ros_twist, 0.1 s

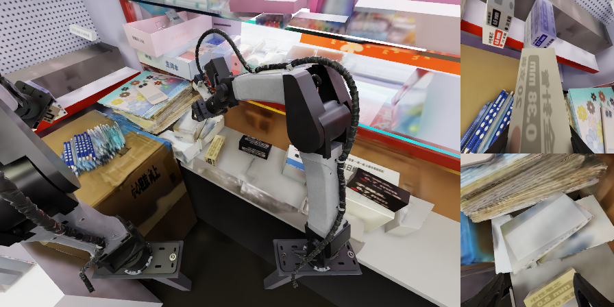R 452 94 197, 44 53 -73, 64 -75 -16, 72. L 325 517 313, 69 44 -58, 72 -47 51, 46. Camera -104 5 624, 65 -2 -76, -2 -100 1

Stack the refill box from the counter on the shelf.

right_twist: {linear: {x: -0.059, y: -0.111, z: -0.084}, angular: {x: -0.34, y: 0.35, z: -1.42}}
right_gripper: {position: 0.073}
left_twist: {linear: {x: -0.149, y: 0.229, z: -0.008}, angular: {x: 0.87, y: 0.54, z: 0.28}}
left_gripper: {position: 0.029}
